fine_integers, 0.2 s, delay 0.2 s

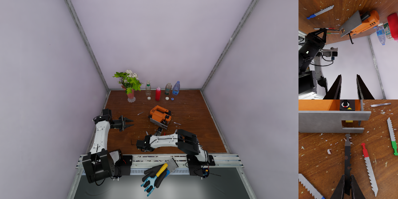R 165 11 41, 59 -33 -74, -49 -87 0, 11. L 214 208 210, 27 -85 -45, 95 18 24, 26. Camera -116 87 895, 63 -1 -78, -1 -100 1
16515,1056,4085,26814,-7040,10398,1143,21396,20784,20993,14471,15098,-6163,2594

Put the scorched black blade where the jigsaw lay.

16227,974,4091,26793,-7080,10258,606,21391,20781,20989,14470,15105,-6173,2693
